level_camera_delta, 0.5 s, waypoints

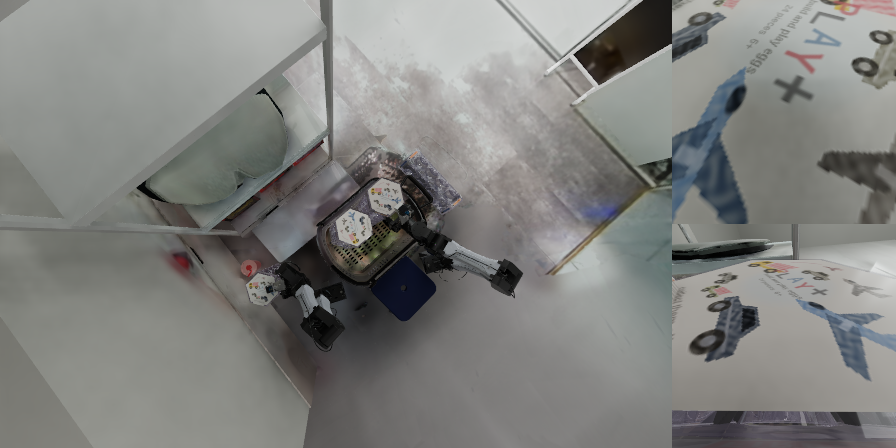R 228 1086 122, -64 41 66, 74 8 67, 72. L -288 1257 -228, -69 69 -24, -30 4 95, 94. Camera 1449, 0 100 5, 100 0 0

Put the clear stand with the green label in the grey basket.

R499512501501501500459 L498502506504503500501
